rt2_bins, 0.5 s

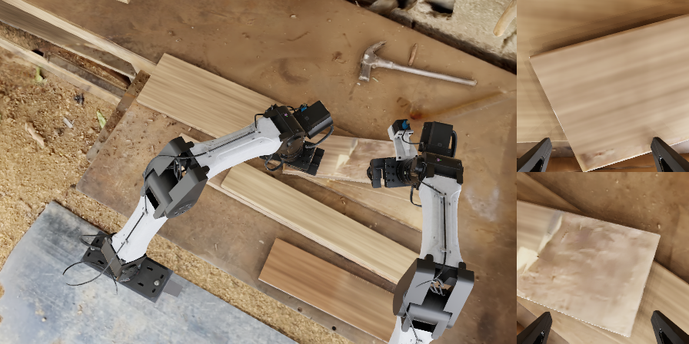R 486 -140 65, 19 33 -93, 58 -80 -16, 95. L 408 75 46, 12 -11 -99, 12 -99 12, 95. Camera 24 -32 1144, 28 15 -95, 47 -88 0

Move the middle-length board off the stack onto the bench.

0 126 130 113 128 128 128 0 130 126 114 128 127 128 0
